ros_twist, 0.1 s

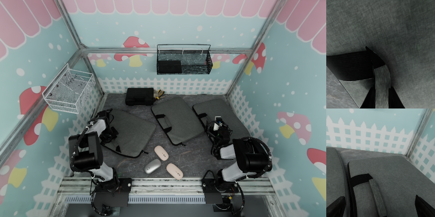R 364 -328 122, 98 -11 -16, -9 -98 15, 92. L 265 365 44, 7 2 -100, 69 -72 4, 17. Camera -141 42 896, 63 -2 -78, 0 -100 2

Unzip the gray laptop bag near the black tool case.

right_twist: {linear: {x: 0.000, y: 0.000, z: 0.000}, angular: {x: 0.00, y: 0.00, z: 0.00}}
right_gripper: {position: 0.092}
left_twist: {linear: {x: -0.002, y: -0.005, z: 0.018}, angular: {x: 0.03, y: -0.01, z: 0.07}}
left_gripper: {position: 0.000}
